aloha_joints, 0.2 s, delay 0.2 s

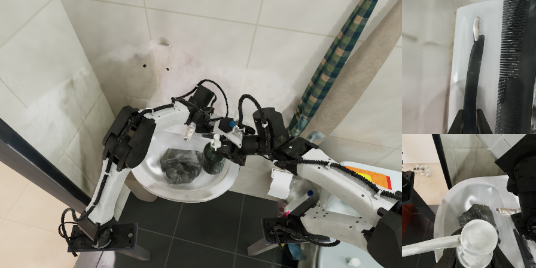R joints 33 63 41 -14 -33 -21, 219 -58 199, 26 83 -50, 95 -31 -2, 33. L joints -39 134 98 -23 13 64, 410 -71 20, 24 -49 -84, -91 19 -37, 15. Camera -126 10 855, 51 -3 -86, -4 -100 1
[-0.678, 2.340, 1.715, -0.410, 0.235, 1.115, 0.16, 0.577, 1.107, 0.709, -0.250, -0.583, -0.366, 0.35]

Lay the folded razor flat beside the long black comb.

[-0.686, 2.346, 1.710, -0.381, 0.230, 1.107, 0.00, 0.577, 1.107, 0.709, -0.250, -0.583, -0.366, 0.00]
